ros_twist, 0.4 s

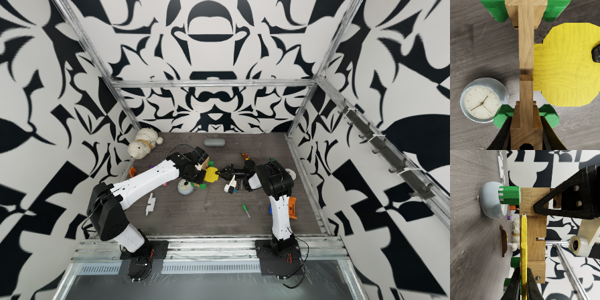R 344 -23 100, 2 100 0, 1 0 100, 5. L 295 77 128, 24 -7 -97, -27 -96 0, 26. Camera -54 -57 801, 63 -1 -78, -1 -100 1

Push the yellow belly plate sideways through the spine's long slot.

right_twist: {linear: {x: 0.003, y: 0.014, z: -0.001}, angular: {x: 0.01, y: 0.01, z: 0.00}}
right_gripper: {position: 0.000}
left_twist: {linear: {x: 0.000, y: 0.000, z: -0.001}, angular: {x: 0.00, y: 0.00, z: -0.01}}
left_gripper: {position: 0.000}
